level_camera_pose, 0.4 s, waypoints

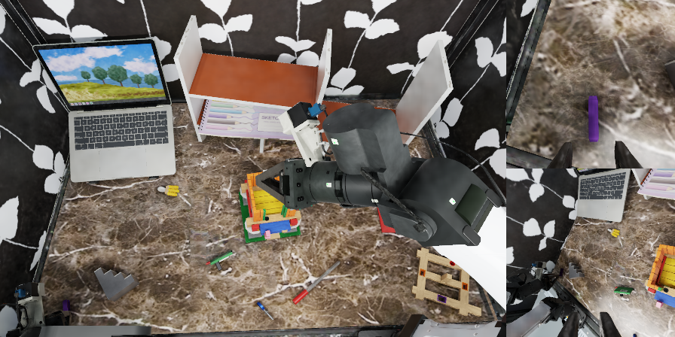R 24 440 227, -73 59 34, 68 59 43, 19. L -434 774 44, -16 87 47, 95 0 32, 37. Camera 818, 0 87 49, 100 -1 0
R506610307427559534568559543019 L391693261484587547595500532037

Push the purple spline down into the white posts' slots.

R506610307427559534568559543020 L391697263484587547594499533026
